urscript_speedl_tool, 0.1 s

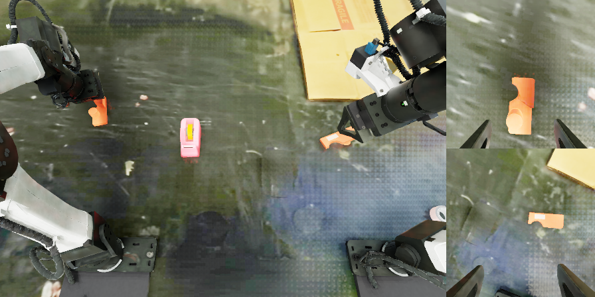R 264 397 260, -12 95 30, 91 -1 41, 78. L -364 518 422, -12 90 43, 96 0 28, 66. Camera 595, 0 89 45, 100 0 0

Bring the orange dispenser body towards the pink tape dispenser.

speedl(in_tool([0.000, 0.000, 0.000, 0.00, 0.00, 0.00]), a=5) # right
rq_move(43) # right
speedl(in_tool([0.000, 0.000, 0.000, 0.00, 0.00, 0.00]), a=5) # left
rq_move(74) # left
